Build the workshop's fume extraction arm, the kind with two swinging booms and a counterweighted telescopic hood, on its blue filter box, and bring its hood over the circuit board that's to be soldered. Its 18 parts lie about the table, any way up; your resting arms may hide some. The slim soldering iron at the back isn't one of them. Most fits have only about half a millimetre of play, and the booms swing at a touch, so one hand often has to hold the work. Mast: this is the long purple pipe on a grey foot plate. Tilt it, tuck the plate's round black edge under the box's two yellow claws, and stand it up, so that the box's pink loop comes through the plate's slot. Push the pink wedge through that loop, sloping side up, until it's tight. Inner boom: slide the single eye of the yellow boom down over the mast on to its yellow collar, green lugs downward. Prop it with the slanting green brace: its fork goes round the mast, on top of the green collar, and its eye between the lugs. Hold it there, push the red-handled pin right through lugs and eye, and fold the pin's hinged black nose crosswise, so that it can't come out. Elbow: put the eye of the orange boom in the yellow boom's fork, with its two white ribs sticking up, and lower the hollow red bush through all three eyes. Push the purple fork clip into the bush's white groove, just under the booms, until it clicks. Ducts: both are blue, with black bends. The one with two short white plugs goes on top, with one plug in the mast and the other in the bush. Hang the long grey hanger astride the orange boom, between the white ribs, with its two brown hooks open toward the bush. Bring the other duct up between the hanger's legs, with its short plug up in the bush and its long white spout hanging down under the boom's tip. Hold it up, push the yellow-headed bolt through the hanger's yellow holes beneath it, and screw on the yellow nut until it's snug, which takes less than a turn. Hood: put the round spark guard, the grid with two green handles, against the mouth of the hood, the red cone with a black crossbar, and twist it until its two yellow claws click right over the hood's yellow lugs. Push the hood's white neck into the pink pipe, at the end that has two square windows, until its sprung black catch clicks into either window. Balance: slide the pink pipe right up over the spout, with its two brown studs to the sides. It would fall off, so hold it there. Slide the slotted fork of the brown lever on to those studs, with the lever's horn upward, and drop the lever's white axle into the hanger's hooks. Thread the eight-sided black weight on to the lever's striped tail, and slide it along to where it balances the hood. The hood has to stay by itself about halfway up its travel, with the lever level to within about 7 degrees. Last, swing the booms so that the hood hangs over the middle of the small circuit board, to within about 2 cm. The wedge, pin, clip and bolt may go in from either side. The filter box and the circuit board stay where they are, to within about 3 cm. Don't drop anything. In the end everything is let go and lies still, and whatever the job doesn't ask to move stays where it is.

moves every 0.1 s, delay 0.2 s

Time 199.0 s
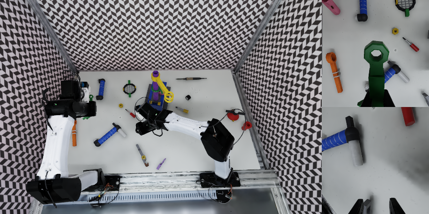C561 R470715333448585509573540555035 L419676342500589546600498504014

R497513534515491489500
R497513537516492489500
R502511525511494491500
R502509520509495491500
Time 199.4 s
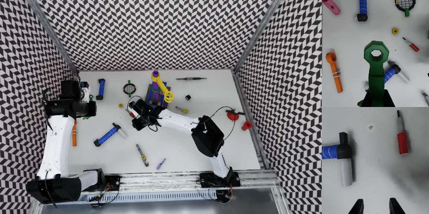C561 R465718343452586518570525567035 L419676342500589546600498504014

R501507518508496492500
R500506520508496493500
R502508518507497494500
R504509514505498494500
